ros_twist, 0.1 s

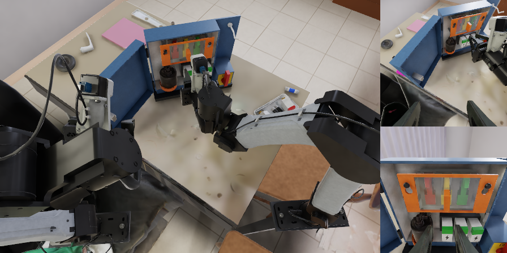R 382 10 189, 98 19 -5, 19 -98 1, 30. L 161 175 303, 81 -15 -57, -17 -98 1, 60. Camera -60 53 693, 46 -5 -88, -6 -100 2

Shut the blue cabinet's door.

right_twist: {linear: {x: -0.004, y: 0.004, z: 0.000}, angular: {x: 0.00, y: 0.00, z: 0.00}}
right_gripper: {position: 0.030}
left_twist: {linear: {x: 0.000, y: 0.000, z: 0.000}, angular: {x: 0.00, y: 0.00, z: 0.00}}
left_gripper: {position: 0.060}
